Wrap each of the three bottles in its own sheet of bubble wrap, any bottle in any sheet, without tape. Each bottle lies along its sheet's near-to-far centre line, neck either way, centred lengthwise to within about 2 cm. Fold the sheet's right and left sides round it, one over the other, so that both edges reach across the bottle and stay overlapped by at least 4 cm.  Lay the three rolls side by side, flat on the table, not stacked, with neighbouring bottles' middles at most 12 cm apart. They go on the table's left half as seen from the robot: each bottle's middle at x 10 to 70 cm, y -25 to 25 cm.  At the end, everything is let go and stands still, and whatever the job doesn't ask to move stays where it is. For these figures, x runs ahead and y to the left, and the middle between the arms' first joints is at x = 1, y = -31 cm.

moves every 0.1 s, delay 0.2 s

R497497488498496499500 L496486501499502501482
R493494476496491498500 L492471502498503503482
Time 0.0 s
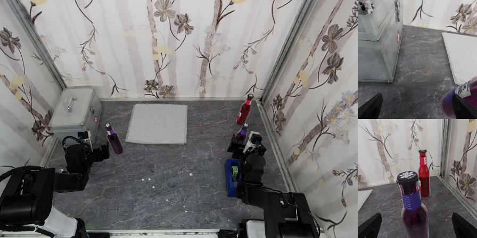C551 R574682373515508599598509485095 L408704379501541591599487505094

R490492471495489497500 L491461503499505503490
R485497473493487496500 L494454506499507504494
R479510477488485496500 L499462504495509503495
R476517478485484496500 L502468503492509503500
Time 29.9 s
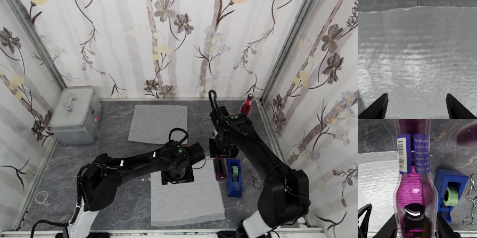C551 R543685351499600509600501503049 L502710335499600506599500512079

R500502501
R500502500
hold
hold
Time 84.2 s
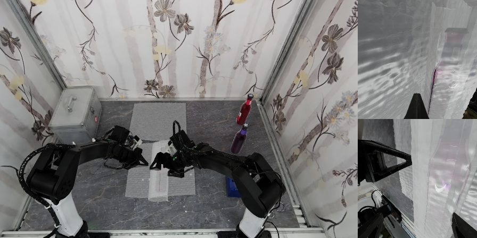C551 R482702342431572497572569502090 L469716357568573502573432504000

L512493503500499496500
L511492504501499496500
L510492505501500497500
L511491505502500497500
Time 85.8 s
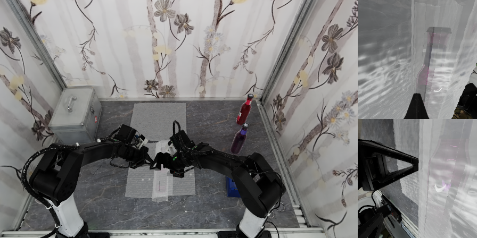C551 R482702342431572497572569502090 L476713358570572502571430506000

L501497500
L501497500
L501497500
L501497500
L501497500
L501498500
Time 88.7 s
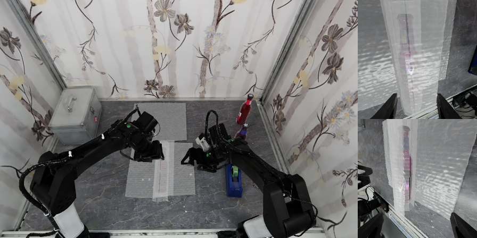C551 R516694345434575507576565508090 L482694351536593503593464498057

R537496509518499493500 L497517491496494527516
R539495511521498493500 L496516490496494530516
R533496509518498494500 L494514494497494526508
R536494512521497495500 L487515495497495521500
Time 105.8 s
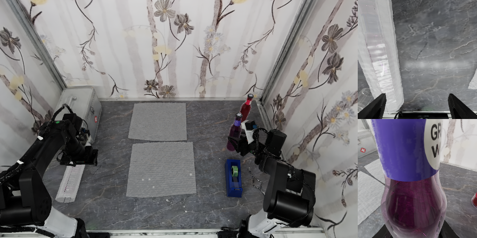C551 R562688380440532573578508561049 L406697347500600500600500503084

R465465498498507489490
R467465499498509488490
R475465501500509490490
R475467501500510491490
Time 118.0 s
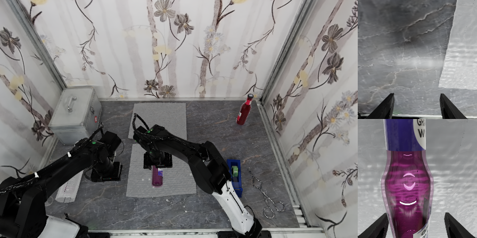C551 R481716351502600497600498507074 L434707335500600500600500506062

R492500501502500502482
R494500499501500501468
R496499498501500501478
R497496498500500500483
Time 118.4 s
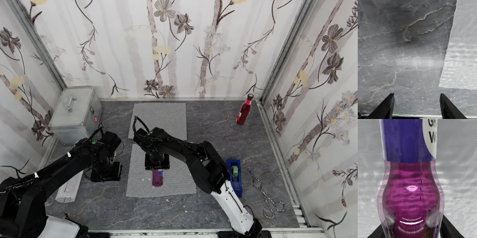C551 R480719352501600498600500507053 L434707335500600500600500506062

R498492498500500500483
R505492497500502500482
R511492496500503501490
R511496496
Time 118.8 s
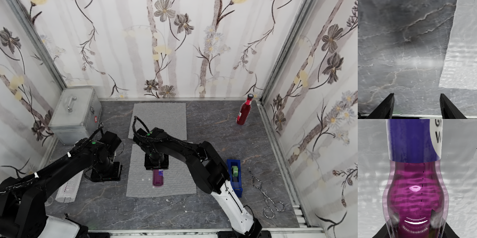C551 R479719352500600499600500506049 L434707335500600500600500506062

R510499497
R505499500
R504499500
R504499500500501500514
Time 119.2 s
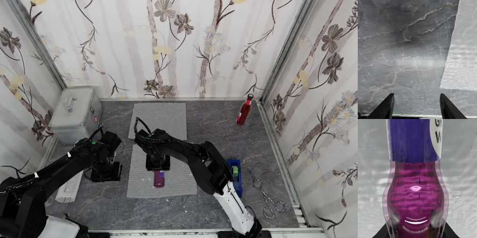C551 R481719351500600499600500505049 L434707334500600500600500506062

R505498499
R505497499500501500522
R503493501500501500511
R502477501501501501509
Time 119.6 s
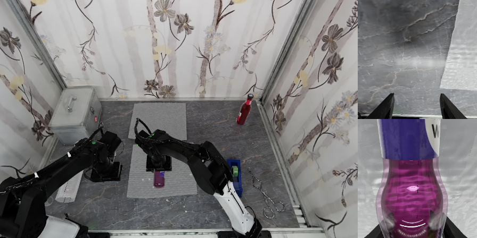C551 R482719350501600498600499505064 L434707334500600500600500506062

R503461501
R502453502
R510449496502500503500
R520450488502500502500
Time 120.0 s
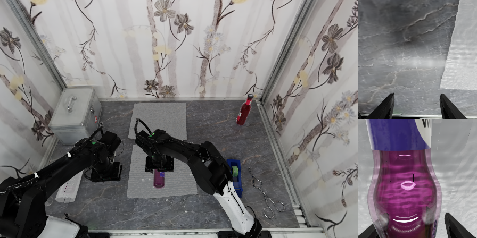C551 R482717350502600497600498505075 L434707334500600500600500506062

R520462487
R527476483
R532488480
R538493477
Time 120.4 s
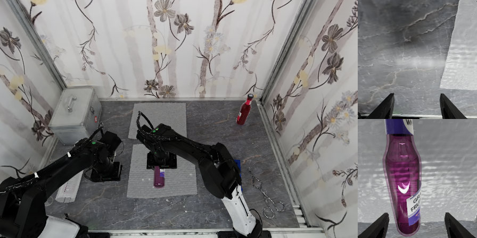C551 R486705347500600499600500505075 L434707334500600500600500506062

R537492484502500502493 L513501501
R535492492504500505493 L525503501
R533495495504500505500 L533504503
R522496499504499504500 L527503505
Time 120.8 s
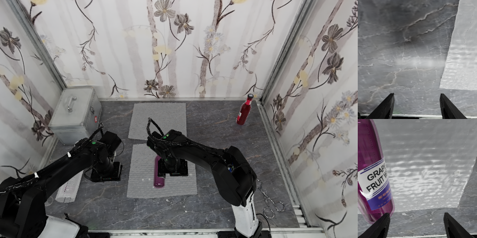C551 R499706338504600495600496503070 L435707334500600500600500506062

R516497504504498504494 L523502508501498500500
R513498507504497504494 L521501508
R516499506503498503500 L521501508
R516497506503498503500 L520502507
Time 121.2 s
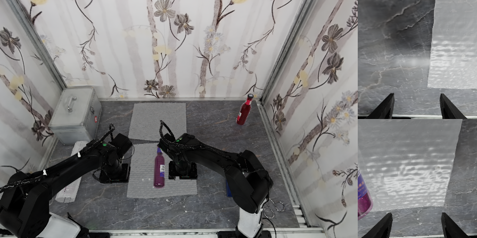C551 R508707336503600496600497502064 L442708333500600499600500504062

R512496505503498503500 L516502507
R509496504503497503500 L514501506
R508496504503498503500 L513501506
R508496504503498503500 L513501506
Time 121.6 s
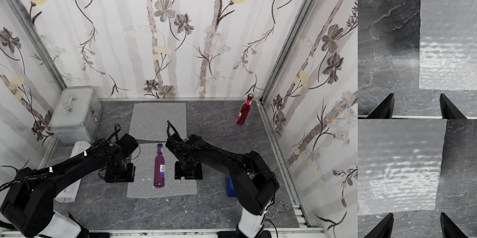C551 R513708337502600496600498502063 L447708334500600499600500505062

R508495504502498502500 L512502506
R508495504502498502500 L512502506
R505494504502498502500 L510502505
R503494503502498502500 L508501505
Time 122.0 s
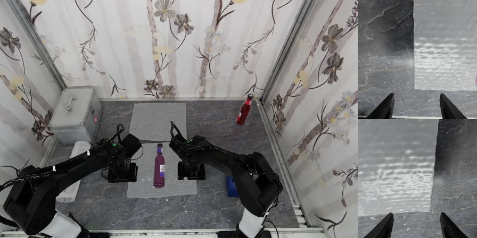C551 R516709337502600496600498502063 L449709334500600499600500505062

R501493503503498502500 L506501505
R501493503502498502500 L506501505
R501493502502499502500 L506501505
R501493502502499502500 L506501505
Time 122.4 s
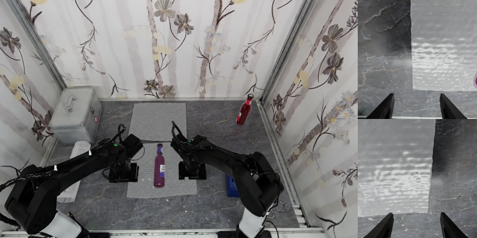C551 R517709337502600496600498502063 L450709334500600499600500506062

R500494502502499502500 L504500504
R500497501 L502500503
hold
hold
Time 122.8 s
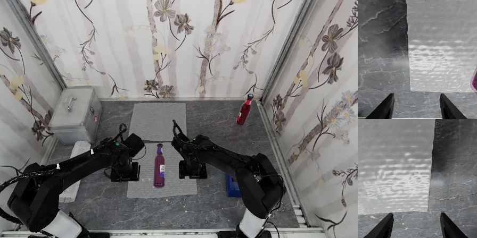C551 R517708338500600499600500503063 L451709335500600500600500506062

hold
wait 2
R500515499500501502500 L502515502500501498500
R500530497500501504500 L505529503500502496500
R500537496500501505500 L506538502500502496500
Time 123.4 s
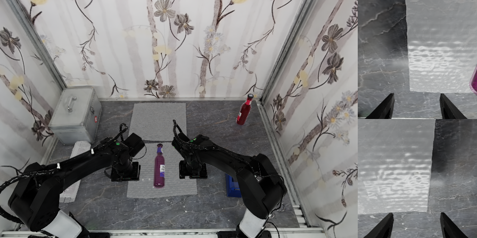C551 R517708338500600499600500504063 L452709336500600500600500506062

R495533500500500505500 L505538499499502496500
R490527506502500505500 L505532501500502496500
R490523507501500504500 L505524502501501496500
R493521503 L504520500500501497500
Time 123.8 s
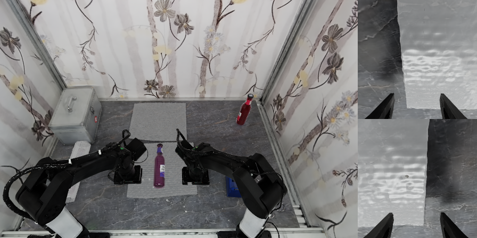C551 R520718336499600498600501503063 L452719336500600500600500506062

R495515501 L502513498500501497500
R496513500 L500510496
R497512499 L499509494498501499494
R498512499 L499509494498501499494
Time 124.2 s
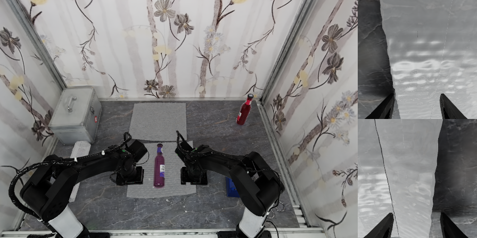C551 R518721337496600500600504503063 L454723338503600501600497505062

R499512498 L498509494498501500491
R499512498 L497509494498501501494
R499512498 L497508493498501501492
R499512498 L497509494497501501495
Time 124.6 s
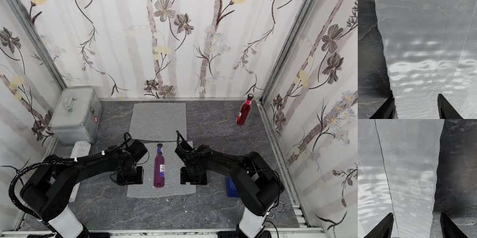C551 R517721337495600500600505503063 L455723338504600502600495505053

R499511498498500500494 L498508494497501505492
R498511498498500500494 L500507494497501510494
R498511498498500499491 L502506494497501515493
R499511497498500499494 L502506494497500517500
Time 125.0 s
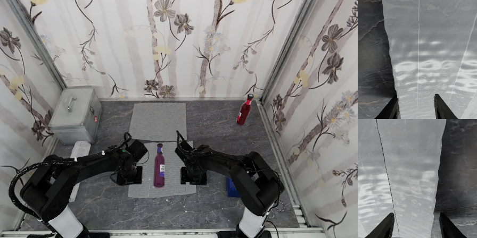C551 R517721337495600500600505503059 L455723338503600502600497505045

R499511497498500499493 L498506493497499514500
R499511497498500498495 L495507493497498510500
R498511497498500494493 L491507494497502503507
R497510497498500489495 L490507495497507498508
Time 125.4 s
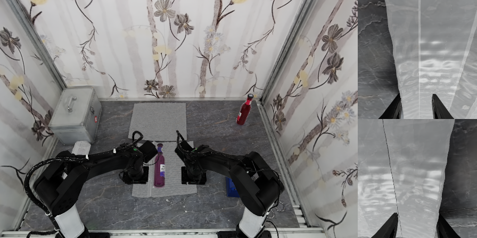C551 R517721337494600501600506503049 L458722338492600502600508503040

R496509497498500484494 L492508495497511494505
R497508497499501481500 L496509495496514491500
R499509497499501485500 L498508493497505491496
R503510496499502489500 L498508491497496493500
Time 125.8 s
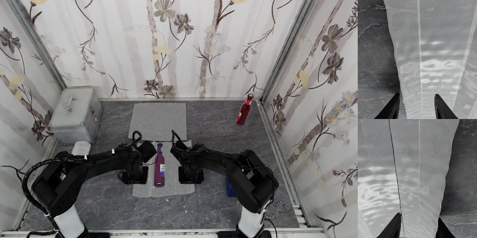C551 R514720338501600500600499504041 L458722339495600503600505498047

R506510495498506496508 L497506490497488493489
R508510494498510501508 L496504489496483494491
R505511494498513504505 L495502490496482496485
R501511493499515508500 L496500490496483498490
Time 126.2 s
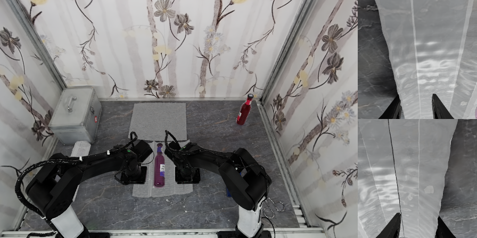C551 R514720338507600501600493503045 L458723339504600503600496500038

R500511494498506507496 L493499491496494499478
R499511496498497506500 L490498492497504501483
R500509498497488505489 L487498492497508501481
R501507498497483505491 L485499491497509502490
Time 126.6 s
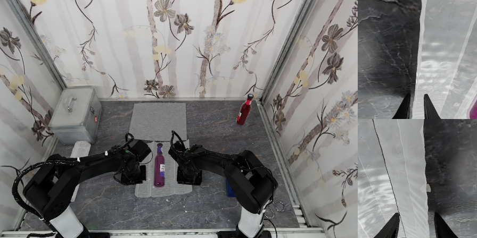C551 R514721337498600501600502495045 L459722339508600503599492512014

R503505497498482503486 L487499492497506501500
R505503495498482500491 L488498492498502501500
R507502495498493498478 L489495492498502501500
R510501494498505497482 L490492491497501501500
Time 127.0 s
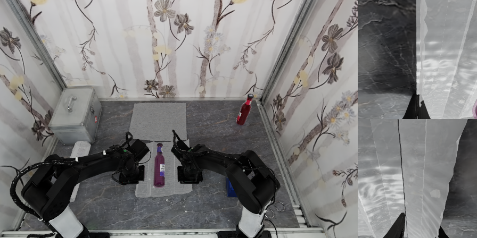C551 R512721338491600500599509508029 L457722339508600502600492505002

R513501494498509496482 L491492491497502501498
R516501494497510496491 L493493492498502501498
R516501494497507496500 L495493492
R514500493498503495500 L496493493
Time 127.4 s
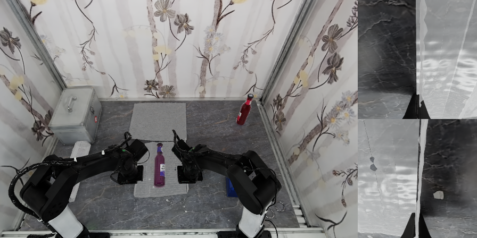C551 R512720339489599501599511507003 L456722338506600502600493506002

R513497493498502495500 L496493492
R513494494498502495500 L496493493
R512494494498502496499 L497495493
R511495494498502496499 L497497494
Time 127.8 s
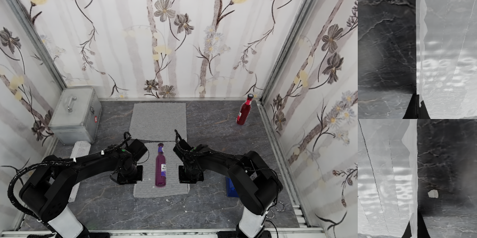C551 R513720338489599501599511505002 L455721338506600502600493506002

R511495495498502496499 L496500494498502501498
R511496495498502496499 L496501495498502501498
R511496495498502496499 L496502495498502501499
R511496495498502496499 L496502495498502502499
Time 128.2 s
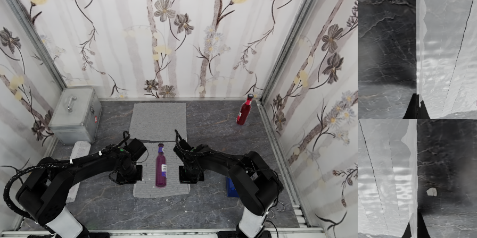C551 R513720338489599500599511505002 L456720338508600502600492506002

R510497495498502496499 L496502495498502502499
R510498496498502496499 L496502495498501502499
R509500497498502496499 L496502495498501502499
R509500497498501496499 L496502496498501502499
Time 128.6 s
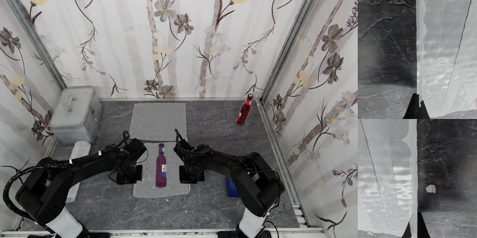C551 R513719338489599500599511505002 L456720338509600502599491505002

R508501498498501496499 L495502496498501503499
R508501498499501497499 L495502496499500503499
R507500498499501497499 L495502497499500503499
R504501499499501497499 L497502498499500503499
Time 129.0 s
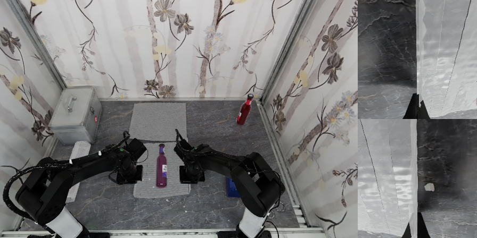C551 R514719337489599500599511505002 L456720338509600501599491504002

R500501500499501497499 L499502500499500503499
R500501500499501496499 L500502500499500503499
R500502500499501497499 L499502501499499503499
R493490500499500494499 L500503500499499496499
R486478500500499491499 L501504498499499489499
R484476500500499491499 L502504497499499487499
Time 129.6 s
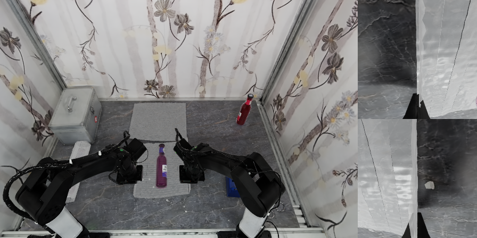C551 R514718337490599499599510504002 L456720338509600501599491504002

R479476501501500494499 L505501497499500483499
R476477501501500495499 L510499500500500479499
R476479502501500496499 L512498501500500479499
R467481502 L513497502501500478499
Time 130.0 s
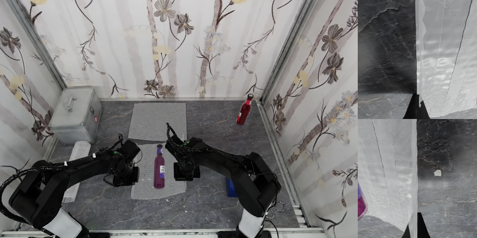C551 R509709336497600498600504505002 L454721336518598501598482505001

R461484502 L515496503501500476499
R461488503 L516495503501500477499
R454496504 L516494503501500474499
R448503503501500503499 L517494504501500472499
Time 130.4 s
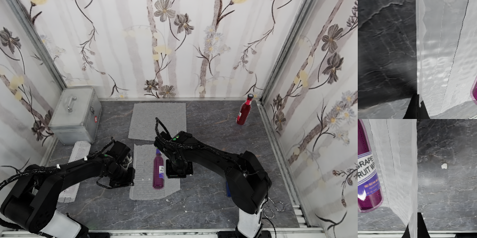C551 R502701336502600498600498506002 L453722336533594502594466505001

R451507503502500504499 L517493504501500475499
R449515503502501505499 L517493504501501473499
R448521503502501506499 L516492505502501471499
R454518504502501507523 L517492505502501467499
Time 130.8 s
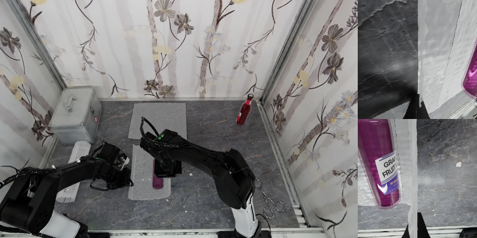C551 R493700335506600497600494506002 L453722335550586503586450506001

R462514505502501508523 L517491505502502465499
R467508504502501508538 L517491506502501473499
R464505503502500508522 L516490507501501481499
R457505503502499508512 L514491508501500488499
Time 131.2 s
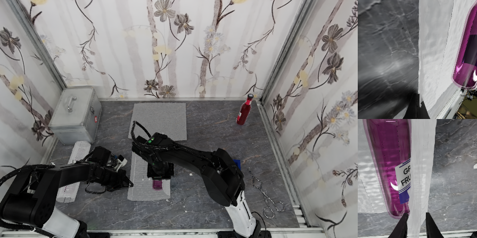C551 R487704335507600497600493505029 L453722335569572503572431505002

R455507500501499507500 L512491510501499490498
R451507496501498506500 L511491511501498491498
R449506494500498505500 L511491512501498491498
R456509494500498505500 L510491512501497492498
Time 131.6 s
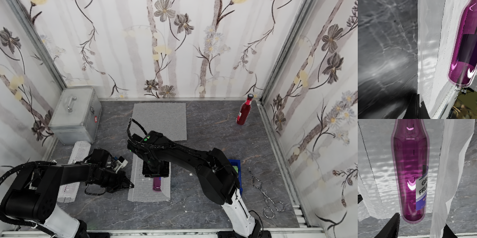C551 R481704337505600499600495503046 L454722334574568502567426503002

R465514494500499505500 L508492511501497494498
R476524493499499504500 L506493510501497496498
R479532495500499505500 L503496508500497498498
R479539495500498505500 L500498507
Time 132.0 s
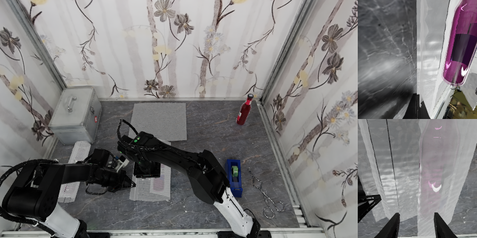C551 R473704337504600499600496504046 L456720334578563502563422503002

R480542495500498506500 L499500506
R482537495500498506500 L498500504
R486537496499498505500 L498500504
R487536495498498504500 L498500504
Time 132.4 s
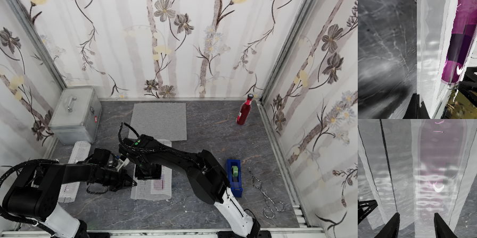C551 R474708337504600500600496503046 L458720335579561502561421503002

R488535495498498503500 L498500504
R484529494497498502500 L498500504
R481524494497498501500 L498500503
R480517493496497501500 L498500503
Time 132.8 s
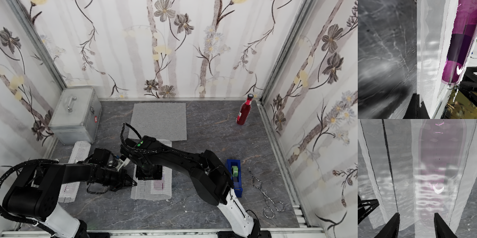C551 R474708337501600502600499503046 L458719335579561502561421503002

R480512493496497502500 L498501502
R481508493496498503500 L498501501
R480504493497498504500 L498502500
R479502493497498504500 L499502500
